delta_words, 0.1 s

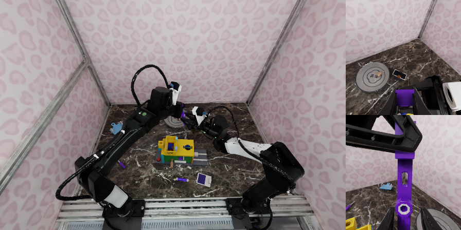R 58 597 508, -85 -6 53, 53 -6 84, 33. L 39 512 508, 59 44 67, 80 -22 -56, 21. Camera 874, 0 75 66, 100 0 0

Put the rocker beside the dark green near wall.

R right 10 down 1 near 12 ccw 2 open 1 L left 3 up 4 away 4 tipaway 1 ccw 1 close 21
